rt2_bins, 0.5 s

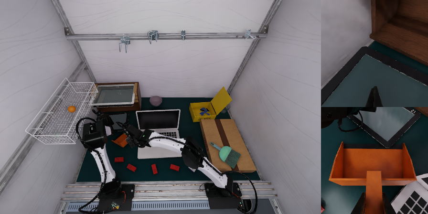R 297 253 91, 46 48 -74, 73 -68 2, 21. L 500 511 18, 72 51 -47, 58 -82 0, 0. Camera -134 52 890, 66 0 -75, -1 -100 0

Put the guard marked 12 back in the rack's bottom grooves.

0 134 128 125 128 128 127 255 128 128 128 128 127 128 255
